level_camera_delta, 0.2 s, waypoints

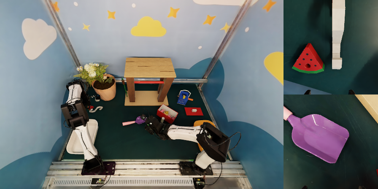R 77 817 392, -26 73 63, 66 -35 67, 56. L -419 799 528, -1 100 1, 39 1 -92, 39. Camera 884, 2 77 64, 100 -2 0

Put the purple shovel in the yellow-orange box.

R461503501486468497501 L500503500499500500499
